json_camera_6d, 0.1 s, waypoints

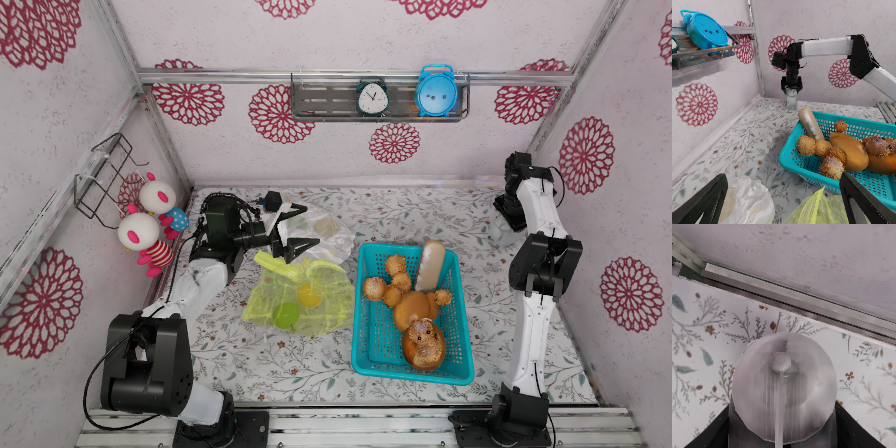R 530 -8 1031, 37 44 82, 32 77 -55, 62. L -66 2 778, 94 -18 29, 32 77 -55, 91. Camera 885, 0 -63 -78
{"right": {"position": [0.530, -0.008, 1.031], "rotation": [0.872, -0.469, -0.139, 0.325, 0.768, -0.553], "gripper": 0.062}, "left": {"position": [-0.066, 0.002, 0.778], "rotation": [0.129, -0.609, -0.783, 0.315, 0.774, -0.549], "gripper": 0.091}}

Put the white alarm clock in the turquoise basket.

{"right": {"position": [0.523, -0.024, 1.002], "rotation": [0.874, -0.463, -0.148, 0.320, 0.778, -0.540], "gripper": 0.022}, "left": {"position": [-0.066, 0.002, 0.778], "rotation": [0.127, -0.611, -0.781, 0.315, 0.772, -0.553], "gripper": 0.092}}
